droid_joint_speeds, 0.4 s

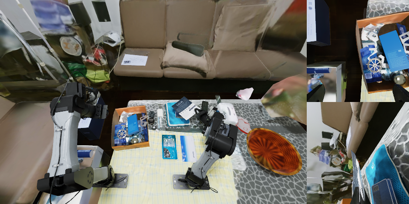R joints -29 109 40 52 -50 64, 433 -325 120, 91 37 -18, -8 -29 -96, 3. L joints 13 76 96 -83 5 12, 274 274 308, 46 1 -89, -1 -100 -1, 92. Camera -89 -45 838, 64 4 -77, 2 -100 -3

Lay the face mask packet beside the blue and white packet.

[-0.29, -0.36, -0.33, -0.18, -0.05, -0.04, 1.00, 0.00, 0.00, 0.00, 0.00, 0.00, 0.00, 0.00]
